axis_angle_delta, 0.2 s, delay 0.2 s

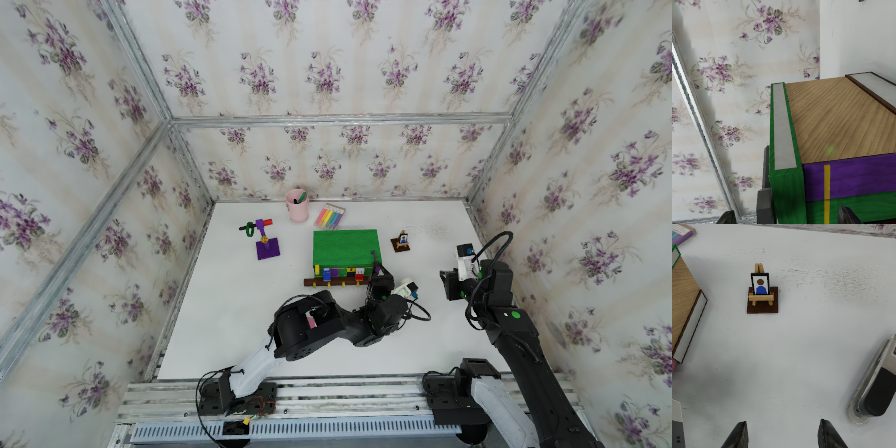R 277 -293 179, 80 11 -59, 13 -99 0, 43. L 331 -92 115, 100 6 -5, -6 6 -100, 55. Camera -118 48 884, 64 -2 -77, -2 -100 0

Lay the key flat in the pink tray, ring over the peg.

right position: 0.0 0.0 0.0; gripper: 4.4
left position: -0.1 0.0 0.6; rotation: -0.92 -0.39 0.00 1.1; gripper: 5.6
